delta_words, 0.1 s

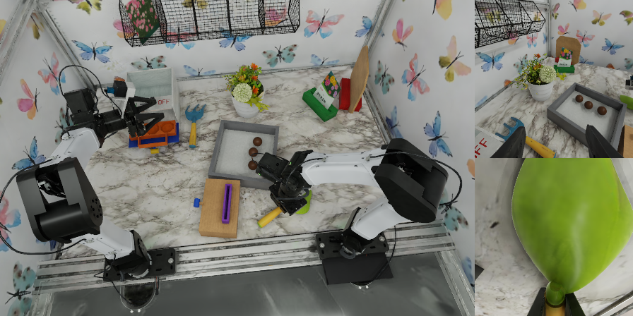R 121 834 311, -5 100 -3, 58 1 -82, 19. L -249 605 519, 87 14 46, 47 -2 -88, 60. Camera 860, -2 86 51, 100 3 0

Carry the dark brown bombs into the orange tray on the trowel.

R right 11 up 21 near 5 tipnear 2 tipright 2 close 19 L right 2 up 6 away 1 tipnear 1 ccw 1 tipright 2 close 5
